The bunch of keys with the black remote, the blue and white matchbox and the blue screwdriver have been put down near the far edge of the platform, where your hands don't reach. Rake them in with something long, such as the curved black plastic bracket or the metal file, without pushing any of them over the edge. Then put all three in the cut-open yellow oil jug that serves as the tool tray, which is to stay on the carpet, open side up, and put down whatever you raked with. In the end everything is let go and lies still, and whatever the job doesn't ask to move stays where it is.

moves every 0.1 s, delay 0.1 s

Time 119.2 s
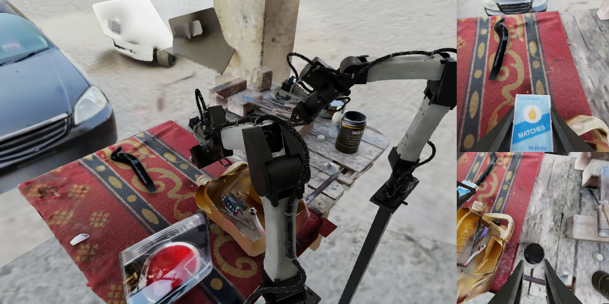C537 R554636470450581529551501586029 L482656447458573554578499562049

L535494454497493499500
L523496463497493500500
L523500462496493500500
L524502460496492500500
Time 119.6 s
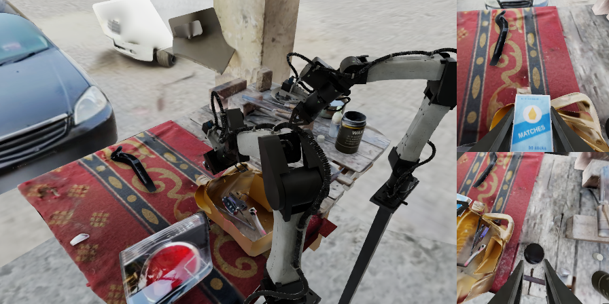C537 R554636470450581529551501586029 L491655440457573553577499564049

L531505453495492499500
L524501460496493500500
L523500461497493500500
L524502459498492501500
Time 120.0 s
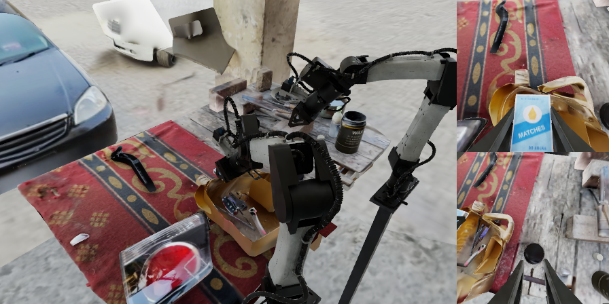C537 R554636470450581529551501586029 L500655432457575551575499566049

L530505454497493501500
L532506460500495501500
L530507467503495501500
L520521475502495501500
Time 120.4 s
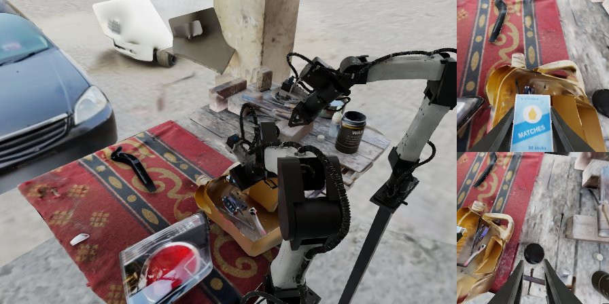C537 R554636470450581529551501586029 L512658424458575552576497565049

L511532483501495501500
L501525490501495502500
L496527494502495502500
L495527496503495503500
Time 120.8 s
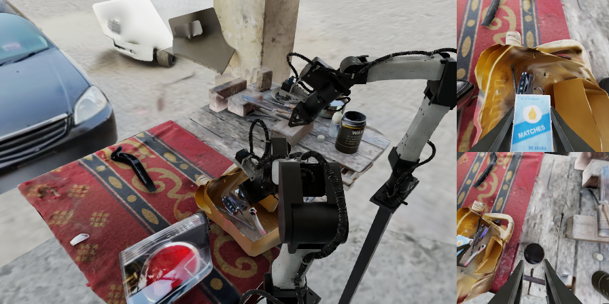C537 R554636470450581529551501586029 L516666420459576550576497566049

L494525494502495503500
L496522492500496502500
L497515493501497502500
L498515492500498502500
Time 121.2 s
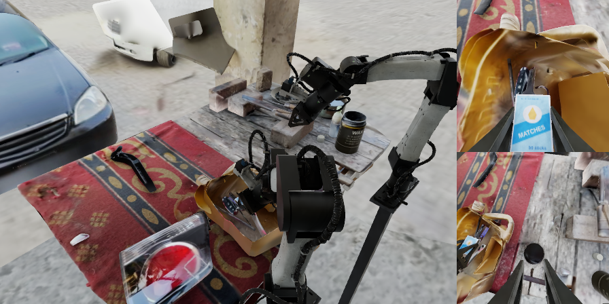C537 R554636470450581529551501586029 L516675420458576550575497566049

L498516489498498502500
L498514489497498502500
L498512488497498502500
L498512487497498502500
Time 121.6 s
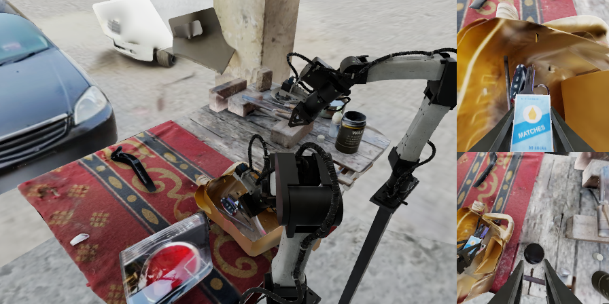C537 R554636470450581529551501586029 L516678420458576550575498566049

L499507490497499501500
L500502494497500500500
L500500494498499500514
L500500494498499500514
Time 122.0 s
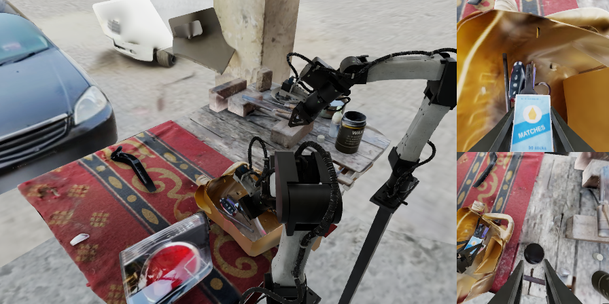C537 R554636470450581529551501586029 L516680419459577549575498566052

L500499494498499501510
L500499494
L500499494
L499499494
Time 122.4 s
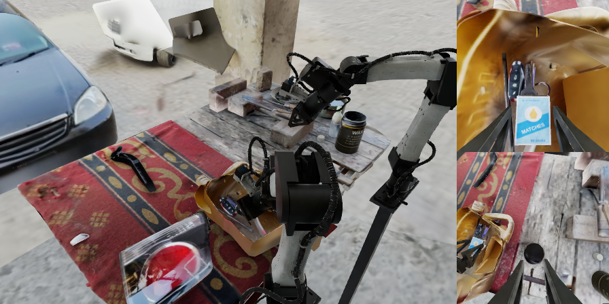C537 R554636470450581529551501586029 L516680419459577549575498566062

L499499494
L499499494
L499500494
L499499494
L499499494
L499499494
L499499494
L499499494
L499499495
L499498496
L499497498
L499497499
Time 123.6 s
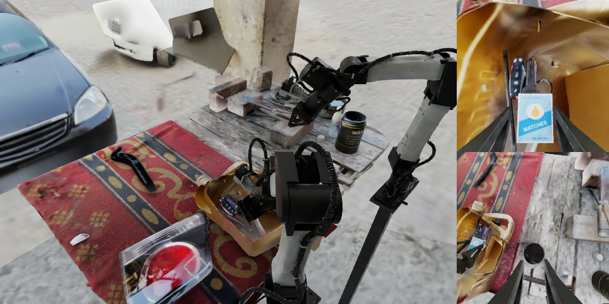C537 R554636470450581529551501586029 L516680418459578547575500566062

L499496499
L499496500
L499496500
L499496500
L499496500
L499496500
L498496500
L499496500
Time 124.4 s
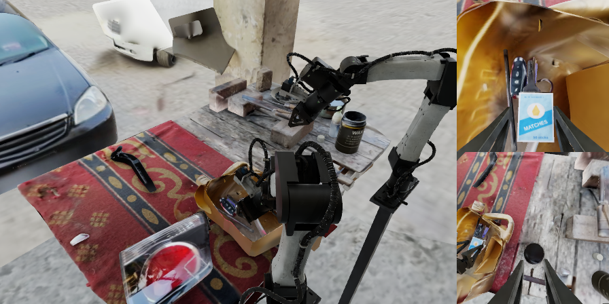C537 R554636470450581529551501586029 L516680418458578547575500566062

L499497501
L496488496500498501500
L493479492499497503500
L497465491497499501500
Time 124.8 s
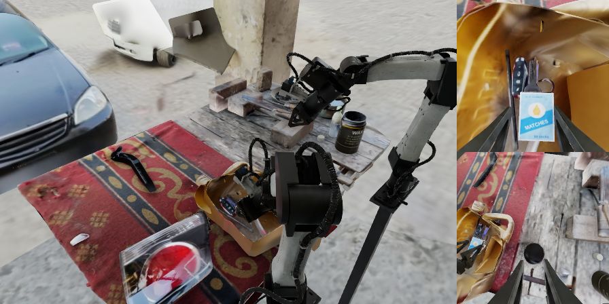C537 R554636470450581529551501586029 L516678417457578546574501567062

L502457491495502499500
L501452491495504498500
L499451488494506498500
L490458482493508497500
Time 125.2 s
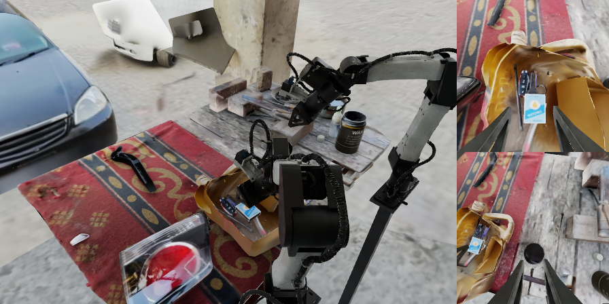C537 R554636470450581529551501586029 L516662418457576549574499567062

L481463479492509497500
L471469474492509496500
L469472474492511496500
L470477477493511495500
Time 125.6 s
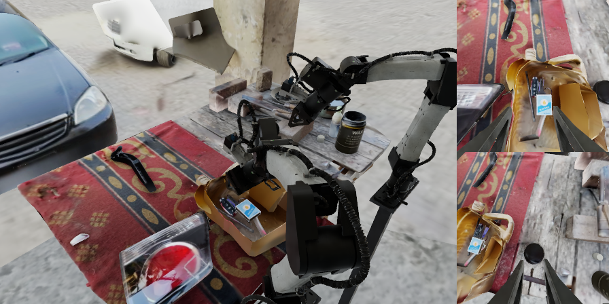C537 R554636470450581529551501586029 L506648413458578548575500566062

L474481481493512495500
L482487487494512495500
L482486487495509495500
L480485487496507495500
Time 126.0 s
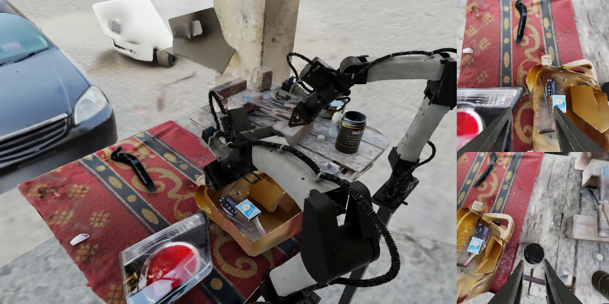C537 R554636470450581529551501586029 L493638405461580545576501565062

L481488491498504496500
L486492495499504497500
L494500501499505497500
L497502505500504498500
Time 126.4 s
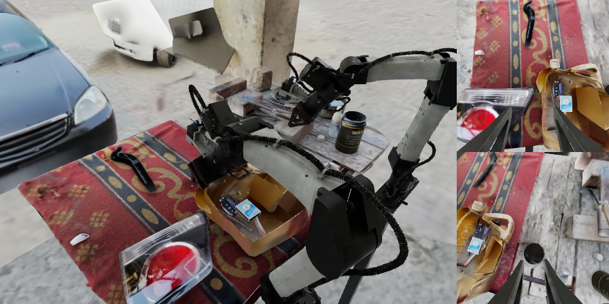C537 R554636470450581529551501586029 L487633401461581543575501566062

L498503506501504499500
L499503506501503499500
L500502506501503499500
L499503506501503499500
L499503506501503499500
L499503506501503499500
L500503506501503499500
L499503506501503499500
L499502506501503499500
L499502506501503498500
L499502506501503498500
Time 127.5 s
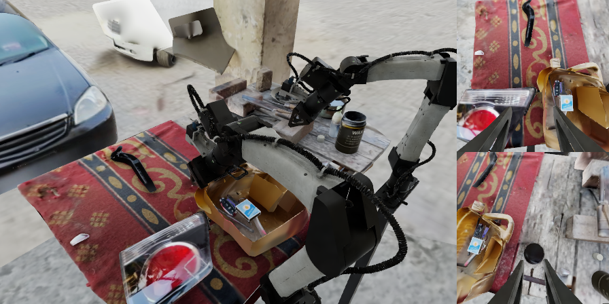C537 R554636470450581529551501586029 L486634401461582543576502565062

L499502506502503499500
L500501505502503499500
L499500505502502499500
L499501505
L499501505
L499501505
L499500505
L499500505
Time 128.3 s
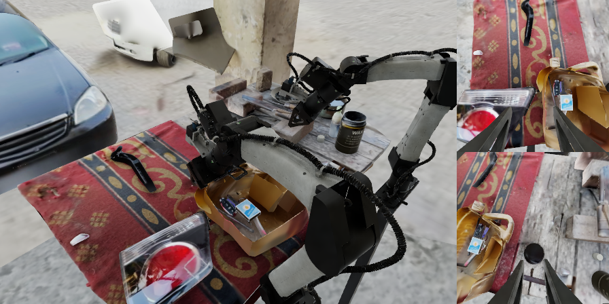C537 R554636470450581529551501586029 L487634401462582543576501565062

L499501505
L499500505
L499500504
L499500504
L499500504
L499500504
L499500504
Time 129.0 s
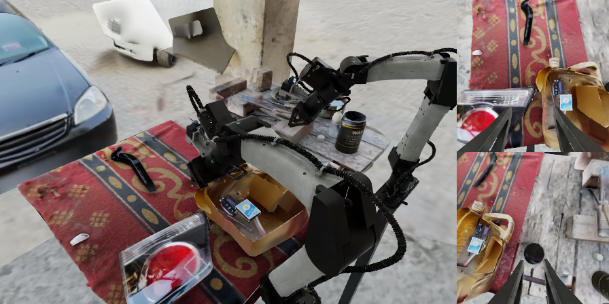C537 R554636470450581529551501586029 L487634401462582543576501565062

L498500504
L498500504
L498500504
L498500503
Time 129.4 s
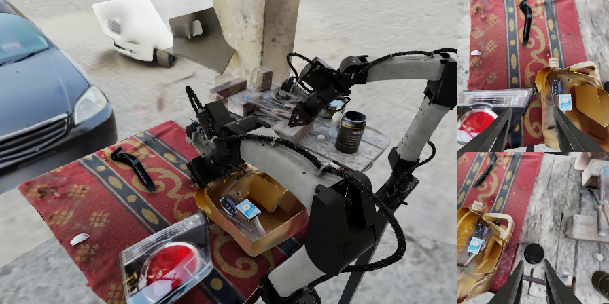C537 R554636470450581529551501586029 L487634402463582544577500564062

L498500503
L498500503
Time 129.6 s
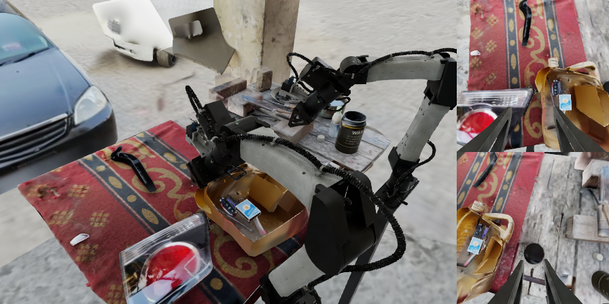C537 R554636470450581529551501586029 L487634402463582544577500564062

done
